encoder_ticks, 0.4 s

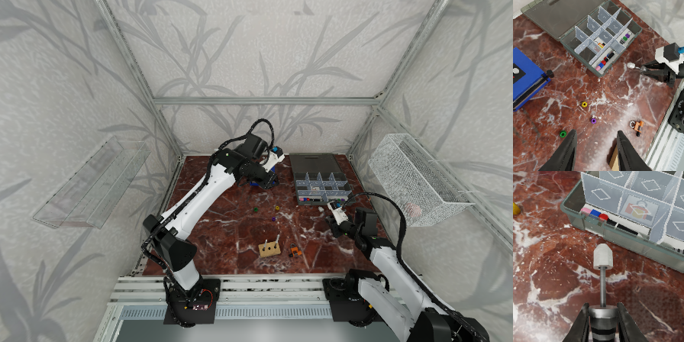R joints -6 53 19 -13 -21 -24, 261 -273 73, 67 28 -69, 42 -91 4, 23. L joints -36 102 110 -62 20 5, 329 -8 282, 24 -61 -75, -77 -59 23, 36. Camera -45 55 798, 63 1 -77, 0 -100 -1
1977,2655,2267,1898,1812,1775,23,1635,3209,3305,1348,2281,2110,36

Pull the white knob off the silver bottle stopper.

2044,2761,2368,2061,1598,1530,0,1635,3209,3305,1353,2283,2113,37
